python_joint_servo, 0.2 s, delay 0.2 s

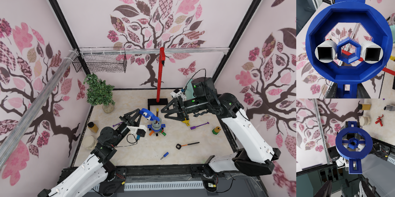R joints 39 80 109 -67 -47 65, 164 -20 443, -2 91 -42, -6 -42 -91, 40. L joints -40 37 31 18 3 70, 222 107 367, 72 -66 20, -8 -37 -93, 24. Camera -127 63 894, 65 -1 -76, -3 -100 -1
right.servo_j([0.678, 1.402, 1.898, -1.166, -0.819, 1.129])
right.gripper.move(0.040)
left.servo_j([-0.699, 0.651, 0.547, 0.310, 0.051, 1.219])
left.gripper.move(0.024)

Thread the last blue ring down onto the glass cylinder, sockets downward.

right.servo_j([0.678, 1.402, 1.899, -1.166, -0.819, 1.128])
right.gripper.move(0.041)
left.servo_j([-0.700, 0.643, 0.545, 0.370, 0.035, 1.214])
left.gripper.move(0.000)
